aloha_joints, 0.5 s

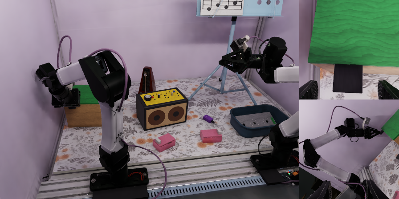R joints 2 63 37 47 -82 72, 237 -129 345, 11 99 4, 62 -3 -78, 30. L joints 42 85 60 -33 29 37, 323 488 153, 66 -4 -75, -6 -100 1, 53. Camera -568 289 688, 84 -13 -52, -15 -99 1
[0.740, 1.483, 1.042, -0.569, 0.501, 0.645, 0.57, 0.036, 1.101, 0.648, 0.817, -1.429, 1.256, 0.32]

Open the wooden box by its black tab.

[0.710, 1.524, 0.994, -0.470, 0.453, 0.597, 0.57, 0.036, 1.101, 0.648, 0.817, -1.429, 1.256, 0.32]
